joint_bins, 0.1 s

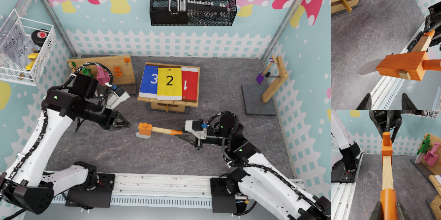R joints 35 41 23 6 -47 -17, 144 -54 241, 12 98 -15, 99 -11 12, 18. L joints -16 63 70 -77 43 11, 165 136 266, 4 -73 -69, -59 -57 57, 36. Camera -139 -19 922, 48 2 -87, 4 -100 0

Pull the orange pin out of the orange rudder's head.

127 129 128 128 127 128 0 128 126 127 129 133 140 99
